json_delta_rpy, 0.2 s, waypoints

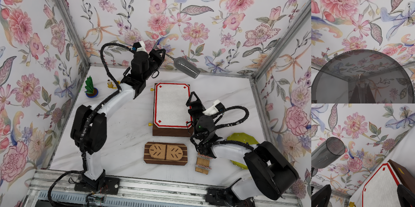R 386 -123 210, 100 7 -1, 3 -50 -86, 94. L 543 56 350, 89 -46 -1, -16 -32 93, 7. Camera -101 41 899, 54 4 -84, 9 -100 2

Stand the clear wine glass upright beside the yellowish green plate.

{"right": {"position": {"x": 6.1, "y": 27.5, "z": 23.1}, "rotation": {"roll": 8.7, "pitch": -2.2, "yaw": -2.3}}, "left": {"position": {"x": -27.6, "y": -1.7, "z": 24.3}, "rotation": {"roll": -10.8, "pitch": -2.1, "yaw": 1.3}, "grip": 0.00}}
